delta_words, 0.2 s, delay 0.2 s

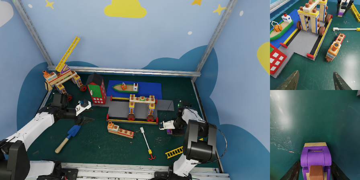R 278 885 376, -7 100 1, 2 -1 100, 52. L -225 750 411, 80 54 26, 32 -1 -95, 61. Camera 901, 3 78 62, 100 -3 0

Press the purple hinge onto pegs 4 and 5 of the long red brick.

R right 1 up 1 ccw 1 tipleft 10 open 1 L right 0 tipaway 0 open 1
